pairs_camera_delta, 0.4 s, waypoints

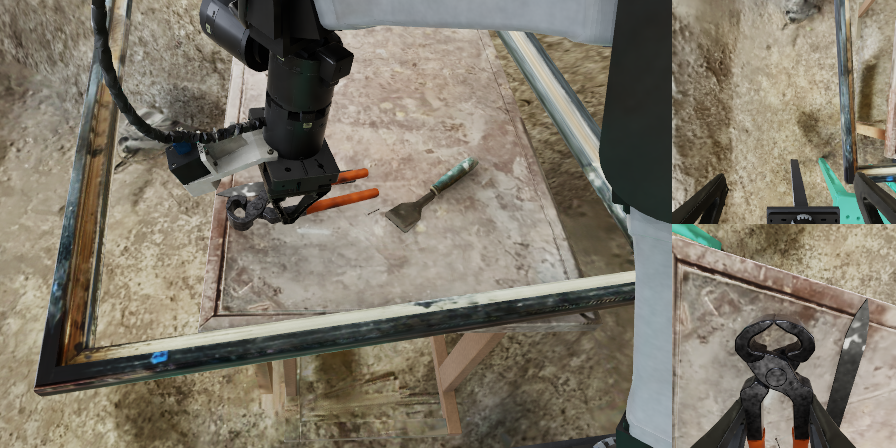R -57 -26 517, -18 62 77, -33 -77 54, 42. L -418 -111 259, -11 16 98, 99 -8 12, 93. Camera 468, 6 -57 -82

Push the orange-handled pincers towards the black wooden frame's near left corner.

R: position x=-19 y=+55 z=-7 rotation rx=+0.6 ry=-12.6 rz=-15.1 grip=-16 | L: position x=+0 y=+0 z=+0
